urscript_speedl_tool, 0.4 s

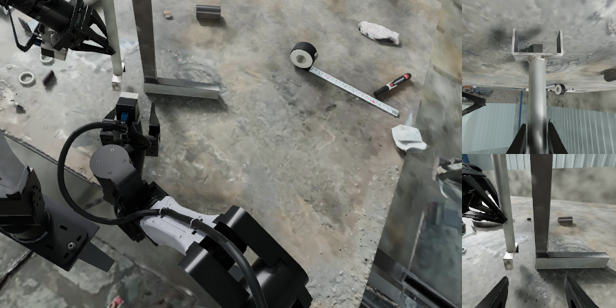R -95 605 353, 3 9 100, 100 2 -3, 55. L -159 577 473, 76 66 -2, 1 2 100, 20. Camera 716, 14 91 40, 99 -15 0

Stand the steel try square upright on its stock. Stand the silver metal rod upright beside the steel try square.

speedl(in_tool([0.001, 0.001, 0.001, 0.00, 0.00, 0.00]), a=5) # right
rq_move(100) # right
speedl(in_tool([-0.001, -0.001, 0.000, 0.00, 0.00, 0.00]), a=5) # left
rq_move(255) # left
